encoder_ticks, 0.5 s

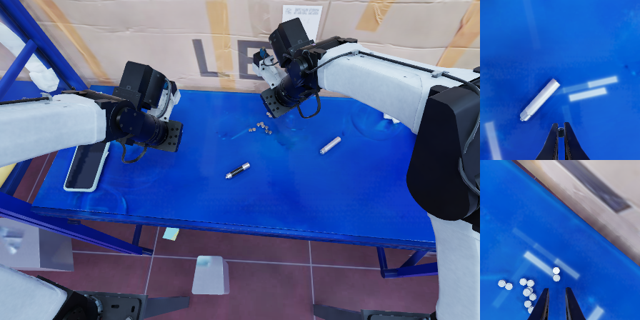R joints 28 134 109 -40 -3 -8, 481 -40 45, 34 25 -91, 60 -80 0, 18. L joints -16 101 59 -24 -2 -5, 379 206 41, 40 -8 -91, -20 -98 0, 8. Camera 60 4 556, 46 6 -89, 6 -100 -4
2368,3572,3286,1587,2009,1954,18,1862,3198,2720,1777,2028,1993,8

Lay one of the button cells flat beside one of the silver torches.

2373,3601,3262,1631,2015,1966,18,1866,3225,2699,1825,2030,1999,5
